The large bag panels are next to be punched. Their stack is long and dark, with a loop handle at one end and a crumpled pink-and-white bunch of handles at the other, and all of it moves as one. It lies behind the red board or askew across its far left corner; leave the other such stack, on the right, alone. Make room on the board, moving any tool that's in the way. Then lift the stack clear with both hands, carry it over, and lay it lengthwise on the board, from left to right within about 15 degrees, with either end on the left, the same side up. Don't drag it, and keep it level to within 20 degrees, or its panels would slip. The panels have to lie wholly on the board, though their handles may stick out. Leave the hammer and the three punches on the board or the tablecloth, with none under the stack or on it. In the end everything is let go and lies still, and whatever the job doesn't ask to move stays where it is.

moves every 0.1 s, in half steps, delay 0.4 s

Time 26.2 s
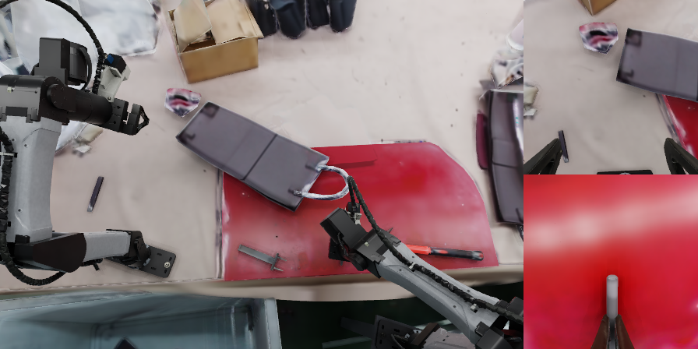C568 R551713283503598519599500484007 L421648348515589542594499467093

hold
hold
hold
R500500500498500498531 L497512510497498492500
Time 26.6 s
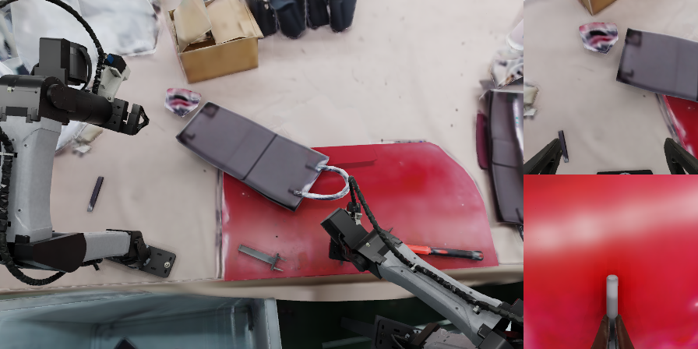C568 R551712283502598520599501484007 L421648348515589542594499467093

R500500500498500498531 L495522521495494482500
R500496500500500498522 L492548544491488463492
R498494502 L492568560486486447492
R496478503 L494590586483482428487
R497464505 L499596603483478412491
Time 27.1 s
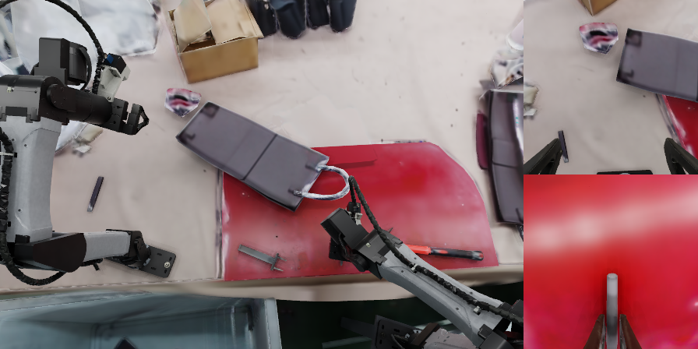C568 R551712283502598520599501484026 L420648349516589542595498468093

R495432507 L502600615485476399487
R495408505 L503596621486474393491
R499392504 L504582615491474396489
R504390501 L503568607492474402493
